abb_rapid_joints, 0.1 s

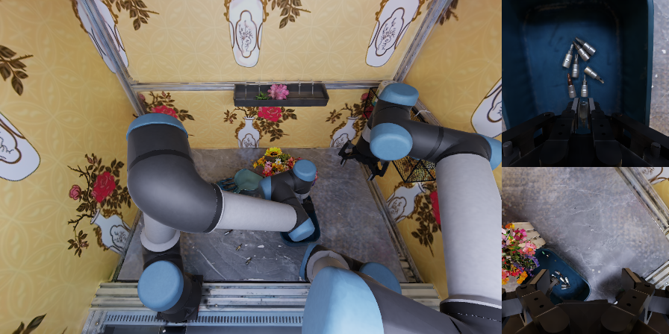R joints -205 -116 116 -89 -91 17, 329 -310 317, -1 -1 -100, -67 -74 1, 85. L joints -249 -71 116 -135 -90 112, 314 -129 63, 1 0 -100, 2 100 0, 10. Camera -120 36 880, 64 2 -77, 1 -100 -2
T_ROB_R: MoveAbsJ [-204.6,-116.4,115.7,-89.0,-90.6,17.3], vmax, fine, tool0;
T_ROB_R: g_MoveTo 84.9;
T_ROB_L: MoveAbsJ [-248.7,-71.5,115.7,-134.7,-90.0,112.5], vmax, fine, tool0;
T_ROB_L: g_MoveTo 10.0;

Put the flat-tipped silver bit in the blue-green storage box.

T_ROB_L: MoveAbsJ [-248.6,-70.0,116.5,-136.7,-90.0,112.5], vmax, fine, tool0;
T_ROB_L: g_MoveTo 0.5;
